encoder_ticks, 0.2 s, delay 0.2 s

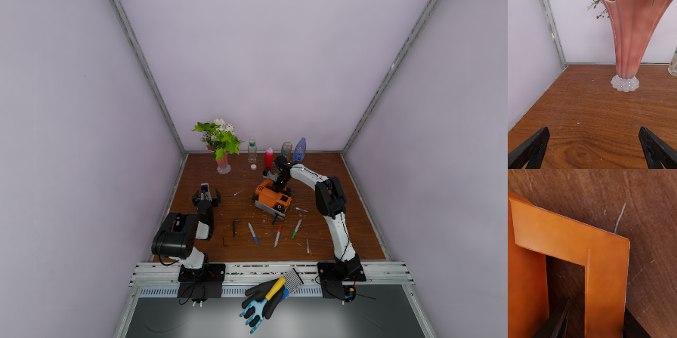R joints 28 135 109 -50 -10 -33, 444 -55 26, 13 25 -96, 88 -48 0, 44. L joints -4 90 11 68 -16 1, 360 328 119, 96 21 -18, 20 -98 -7, 91. Camera -116 87 895, 63 -1 -78, -1 -100 1
2370,3589,3290,1476,1934,1668,44,2000,3072,2174,2822,1861,2058,91

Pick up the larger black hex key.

2364,3569,3358,1372,1940,1668,44,2000,3072,2174,2822,1861,2058,91
